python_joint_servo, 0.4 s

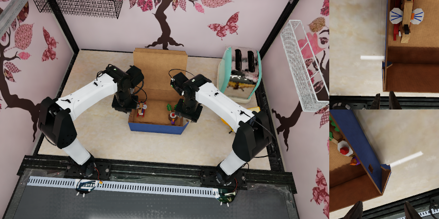R joints 39 93 80 -77 -1 59, 221 -123 145, 0 2 -100, -33 -94 -2, 51. L joints -33 94 81 -77 0 -33, 239 141 144, 0 0 -100, -4 -100 0, 12. Camera -184 -35 915, 50 1 -87, 6 -100 2
right.servo_j([0.681, 1.615, 1.404, -1.344, -0.012, 1.023])
right.gripper.move(0.051)
left.servo_j([-0.584, 1.639, 1.420, -1.350, 0.001, -0.568])
left.gripper.move(0.012)

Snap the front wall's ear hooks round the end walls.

right.servo_j([0.689, 1.640, 1.357, -1.292, -0.004, 1.173])
left.gripper.move(0.011)
